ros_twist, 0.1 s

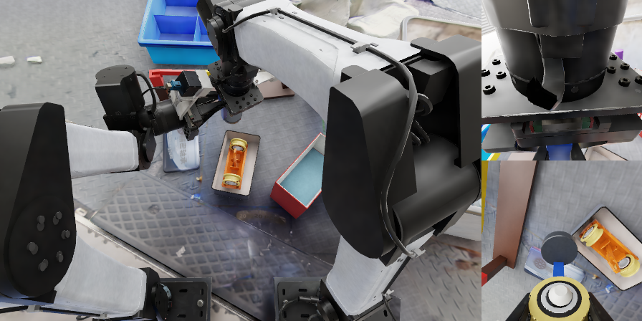R 388 20 198, 23 11 -97, -85 -46 -25, 45. L 369 42 230, 45 -87 -18, -88 -40 -26, 16. Camera 56 4 659, 39 0 -92, -1 -100 0

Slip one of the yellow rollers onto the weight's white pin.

right_twist: {linear: {x: -0.006, y: 0.013, z: 0.000}, angular: {x: 0.01, y: 0.01, z: 0.06}}
right_gripper: {position: 0.066}
left_twist: {linear: {x: 0.000, y: 0.000, z: 0.000}, angular: {x: 0.00, y: 0.00, z: 0.00}}
left_gripper: {position: 0.000}
